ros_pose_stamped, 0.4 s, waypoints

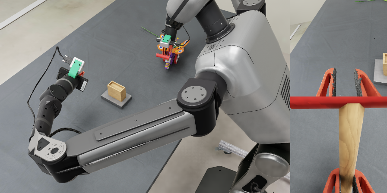R 323 -248 123, -6 49 -87, 99 16 2, 13. L 512 129 238, 34 -86 -38, -91 -20 -35, 18. Camera -115 694 983, 34 -58 -74, -86 -50 0
right_pose: {position: {x: 0.3230, y: -0.2485, z: 0.1229}, orientation: {x: -0.624, y: -0.739, z: -0.171, w: 0.187}}
right_gripper: {position: 0.0126}
left_pose: {position: {x: 0.5119, y: 0.1294, z: 0.2385}, orientation: {x: 0.582, y: -0.591, z: 0.513, w: 0.221}}
left_gripper: {position: 0.0183}

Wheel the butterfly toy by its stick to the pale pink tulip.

right_pose: {position: {x: 0.3223, y: -0.2610, z: 0.1217}, orientation: {x: -0.631, y: -0.735, z: -0.162, w: 0.187}}
right_gripper: {position: 0.0000}
left_pose: {position: {x: 0.5117, y: 0.1294, z: 0.2383}, orientation: {x: 0.582, y: -0.591, z: 0.513, w: 0.221}}
left_gripper: {position: 0.0189}
